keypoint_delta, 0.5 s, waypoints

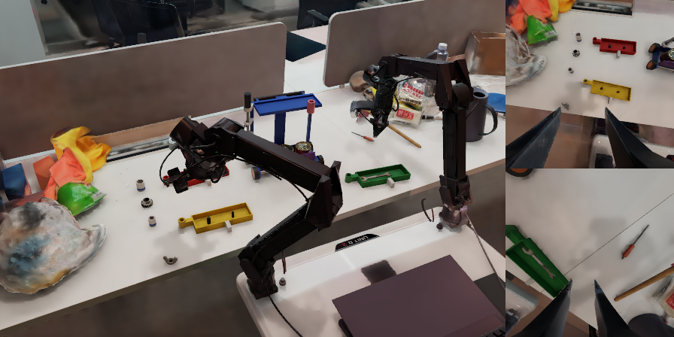R 418 823 1308, -3 100 1, 25 0 97, 30. L -148 704 887, -31 82 49, 84 -1 55, 62. Camera 930, 0 60 80, 100 0 0

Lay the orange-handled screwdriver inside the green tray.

R509508591478501505524501499 L500500500497500497504500502
